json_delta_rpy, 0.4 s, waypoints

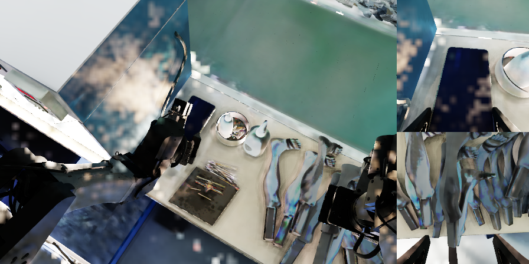R 367 -204 160, 14 -15 -98, 9 -98 16, 79. L 406 193 45, 78 8 -63, 10 -99 -1, 75. Camera 150 0 756, 35 20 -91, 50 -87 0

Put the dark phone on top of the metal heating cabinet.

{"right": {"position": {"x": -49.8, "y": 1.1, "z": 44.1}, "rotation": {"roll": 10.0, "pitch": -10.7, "yaw": -5.1}}, "left": {"position": {"x": -12.5, "y": -6.2, "z": 89.4}, "rotation": {"roll": -0.3, "pitch": -1.6, "yaw": 1.0}, "grip": 0.36}}
